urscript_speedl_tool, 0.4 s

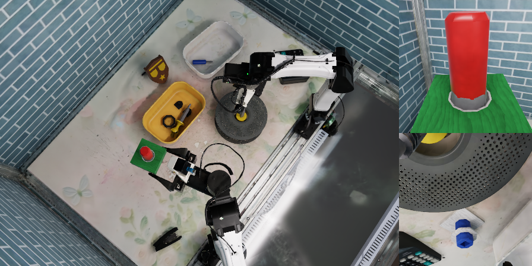R 174 1256 530, -1 97 23, -92 -10 37, 56. L -105 981 197, -91 0 41, 41 -2 91, 72. Camera 1417, 0 96 27, 100 0 0

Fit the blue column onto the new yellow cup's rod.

speedl(in_tool([-0.107, 0.018, 0.042, 0.12, 0.22, 0.60]), a=5) # right
rq_move(102) # right
speedl(in_tool([0.000, 0.000, 0.000, 0.00, 0.00, 0.00]), a=5) # left
rq_move(171) # left
